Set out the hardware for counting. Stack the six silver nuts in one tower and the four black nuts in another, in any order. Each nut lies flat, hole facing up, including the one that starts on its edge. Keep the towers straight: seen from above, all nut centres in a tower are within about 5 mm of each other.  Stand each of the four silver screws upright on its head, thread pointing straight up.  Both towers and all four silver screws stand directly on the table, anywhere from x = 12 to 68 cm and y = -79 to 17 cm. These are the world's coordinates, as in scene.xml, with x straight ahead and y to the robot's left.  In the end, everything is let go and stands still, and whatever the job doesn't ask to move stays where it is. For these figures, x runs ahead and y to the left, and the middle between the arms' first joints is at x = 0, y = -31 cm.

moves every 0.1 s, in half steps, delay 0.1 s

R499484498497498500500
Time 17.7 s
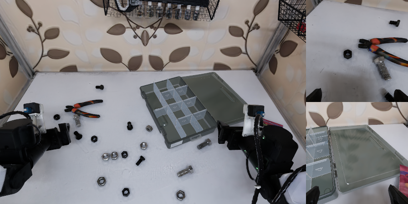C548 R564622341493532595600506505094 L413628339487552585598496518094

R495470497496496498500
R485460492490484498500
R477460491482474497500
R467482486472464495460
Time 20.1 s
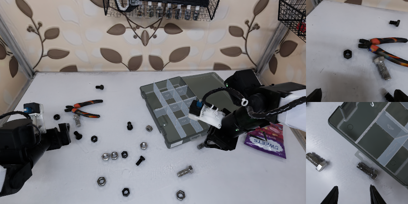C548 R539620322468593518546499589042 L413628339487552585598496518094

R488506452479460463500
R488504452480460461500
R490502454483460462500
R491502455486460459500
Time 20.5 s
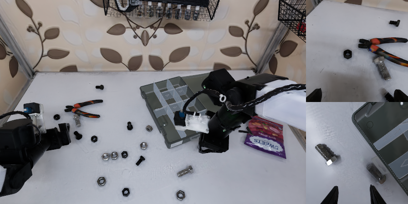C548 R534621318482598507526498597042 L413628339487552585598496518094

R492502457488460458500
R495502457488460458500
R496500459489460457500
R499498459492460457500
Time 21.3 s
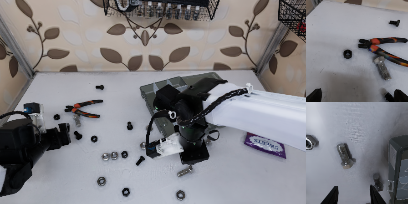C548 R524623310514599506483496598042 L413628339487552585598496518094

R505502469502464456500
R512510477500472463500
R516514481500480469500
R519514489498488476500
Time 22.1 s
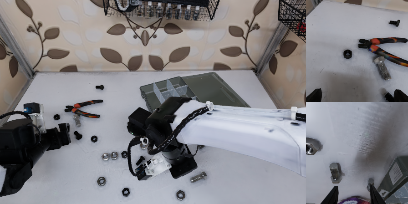C548 R520627307529594516463496593042 L413628339487552585598496518094

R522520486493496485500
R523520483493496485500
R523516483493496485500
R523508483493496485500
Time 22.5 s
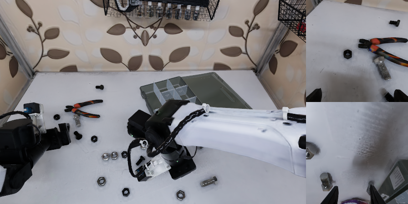C548 R520629307529594516463496593042 L413628339487552585598496518094

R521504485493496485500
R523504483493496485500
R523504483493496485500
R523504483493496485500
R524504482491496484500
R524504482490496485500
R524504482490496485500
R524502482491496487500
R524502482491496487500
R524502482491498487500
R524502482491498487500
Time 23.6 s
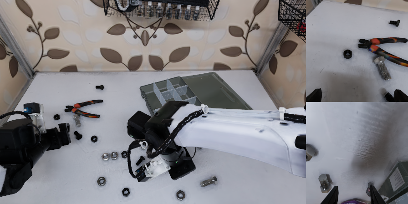C548 R519630307529594517462495593042 L413628339487552585598496518094

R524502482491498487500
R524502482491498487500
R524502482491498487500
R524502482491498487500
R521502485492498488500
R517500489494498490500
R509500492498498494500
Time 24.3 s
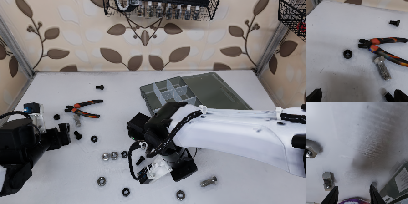C548 R521630306533593514462499593042 L413628339487552585598496518094

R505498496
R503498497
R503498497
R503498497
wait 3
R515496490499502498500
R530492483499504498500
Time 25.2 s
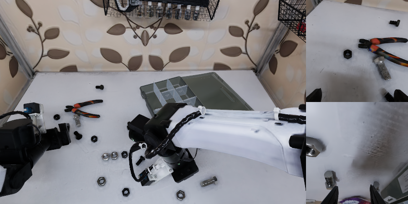C548 R522630305535593513462501592042 L413628339487552585598496518094

R548488473500508500500
R553480473503512503500
R549476477505512506500
R532480488505512506500
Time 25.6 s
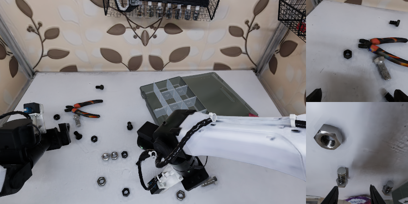C548 R530631300538592511462504593042 L413628339487552585598496518094

R528490490504512505500
R525496492504512505500
R525498492504512505500
R519494497506512508500
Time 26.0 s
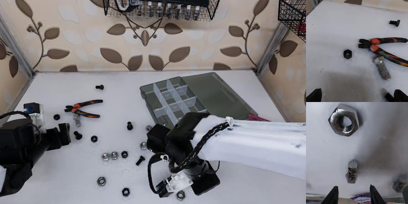C548 R535630297539592510465505594042 L413628339487552585598496518094

R513494500506510508500
R505494503508508509500
R502502506506508508500
R499506508508508509500
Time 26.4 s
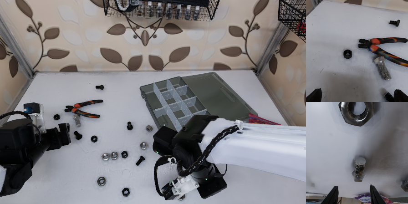C548 R538630295539592509467505594042 L413628339487552585598496518094

R499510508506508508500
R495506510508508509500
R492500512508508509500
R492498512508508509500
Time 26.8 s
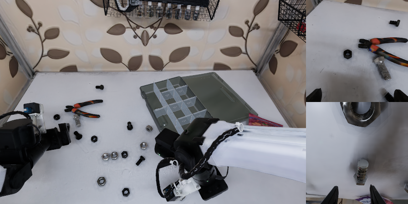C548 R539632295539592508468505594042 L413628339487552585598496518094

R493496511506506508500
R493496511506506508500
R493496511506506508500
R493496511506506508500
R493496511506506508500
R495496510506506508500
R495496510506506508500
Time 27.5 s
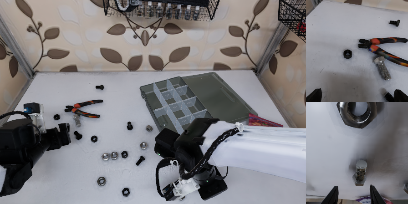C548 R539632295539592509468504595042 L413628339487552585598496518094

R495496507505506506500
R495496507505504506500
R495496507504504505500
R495496507504504505500
R495496507504504505500
R495496507504504505500
R495496507504504505500
R495496507504504505500
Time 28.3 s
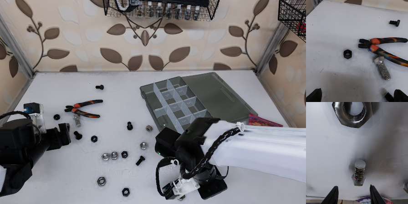C548 R539632296538592509469503595042 L413628339487552585598496518094

R494496505504502505500
R495496504
R495496504
R497498503
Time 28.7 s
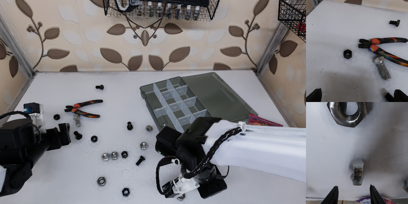C548 R539632296537592510470502595042 L413628339487552585598496518094

R497498503
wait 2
R497510505500502503500
R498522507
R498522507500504503500
R498528501
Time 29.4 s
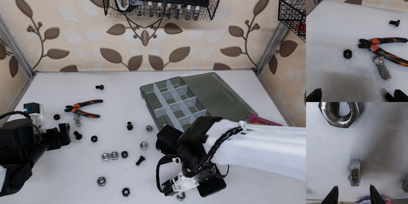C548 R538632297536593511471500596042 L413628339487552585598496518094

R499532498
R500534497
R500534497
R500530497
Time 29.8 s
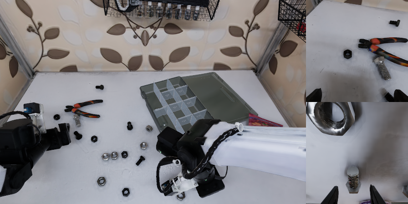C548 R538635298535593511472499596042 L413628339487552585598496518094

R500530497
R502530496
R502526496
R502520496
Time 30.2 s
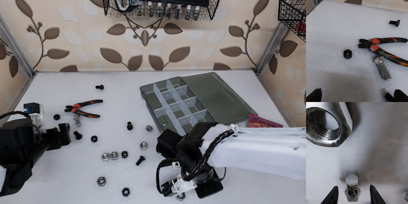C548 R538638298535593511472499596042 L413628339487552585598496518094

R502516496
R502514496
R503514495495500497500
R503512495495500497500
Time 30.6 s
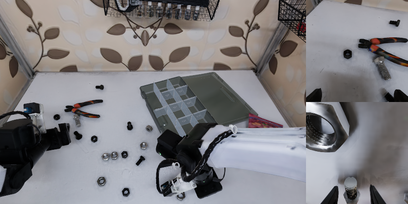C548 R538639298535593512472498596042 L413628339487552585598496518094

R503512495495500497500
R503512495495500497500
R502512493495500497500
R502512493495500497500
R503512495
R503510495
R502510493
R502510493
R503510495
R503510495
R502510493
R502510493
R502510493
R503510495
R502510493
R502510493
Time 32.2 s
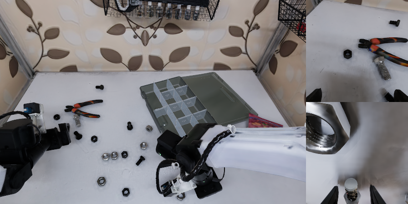C548 R538639298535593511472499596042 L413628339487552585598496518094

R502508496
R502508496
R502508496
R502508496
R502508496
R502506496
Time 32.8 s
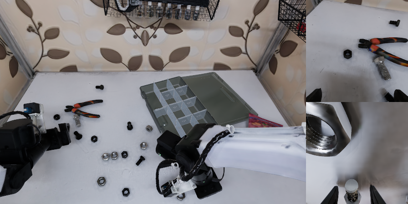C548 R538640298536593510472500596042 L413628339487552585598496518094

R500504497
hold
hold
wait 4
R499500498500500500465
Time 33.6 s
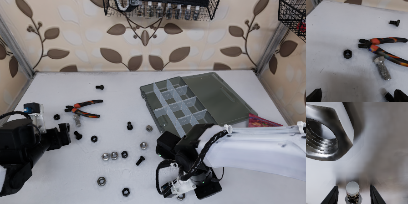C548 R538640298536593510472501596042 L413628339487552585598496518094

R500500497500500500465
R502500499500500500483
R500500500500500500493
R500500500500500500493
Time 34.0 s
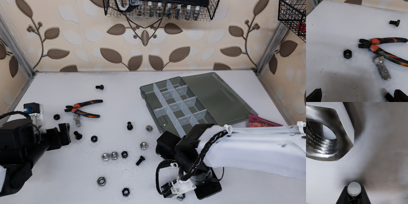C548 R538640297536593509472501596015 L413628339487552585598496518094

R500500500500500500493
R500480500
R500462500
R500444500498504513490
R500428503495506525490
R498434504495510538490
R497450503491510545490
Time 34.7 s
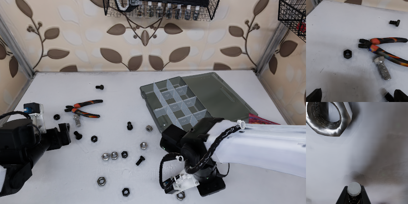C548 R539635298530595506477501597015 L413628339487552585598496518094

R495470497489508549490
R493482495487506550490
R489486493490504553490
R480484498495504556490
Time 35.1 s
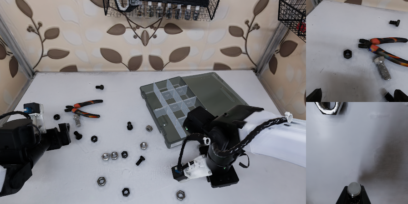C548 R542631298509600499486502599015 L413628339487552585598496518094

R477482504498506559490
R475480505502506561490
R472480508503506563490
R472478508505504564490
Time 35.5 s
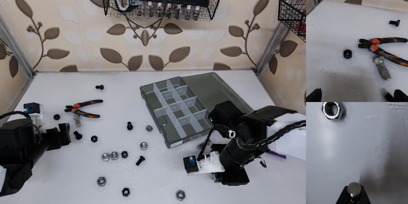C548 R543631298484599495495504600015 L413628339487552585598496518094

R469476510507504564490
R471474512510504565490
R469472513513504565490
R470468515513506565490
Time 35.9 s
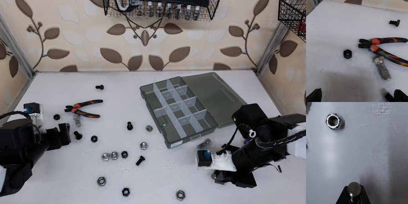C548 R543631297459591496503505600015 L413628339487552585598496518094

R472466516516506565490
R472464516517506567490
R473464515520506567490
R475464516520508567490
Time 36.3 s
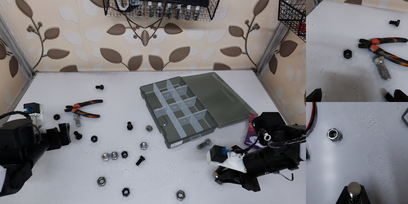C548 R543631298437577503511505599015 L413628339487552585598496518094

R476462515522508566490
R479460518522508566490
R481462518525508563490
R483464520525510563490
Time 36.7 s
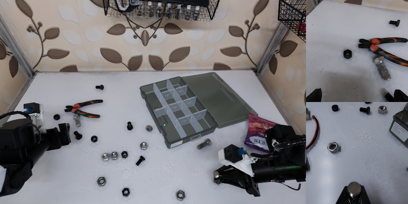C548 R542630298419558511517506598015 L413628339487552585598496518094

R483472517524508553490
R484476519525506545490
R488480520524506535490
R490482519520504527490
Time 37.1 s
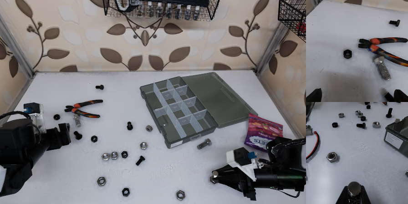C548 R541631299410540517521506598015 L413628339487552585598496518094

R491486518518504521490
R493488516516502518490
R493486514513502515490
R495482512512502514490
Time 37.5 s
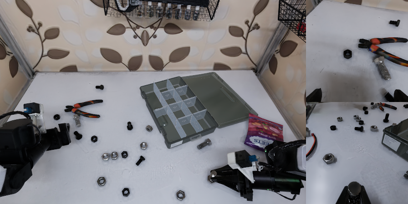C548 R540632300408535519521503598015 L413628339487552585598496518094

R495478510510502512490
R494476508509502513490
R495476507506502513490
R495476507506502513490
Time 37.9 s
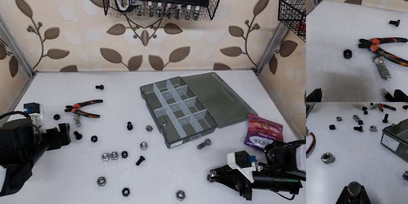C548 R541633301408534520521502598015 L413628339487552585598496518094

R495476507506502513490
R492476506506502513490
R492476506506502513490
R494476505506502513490
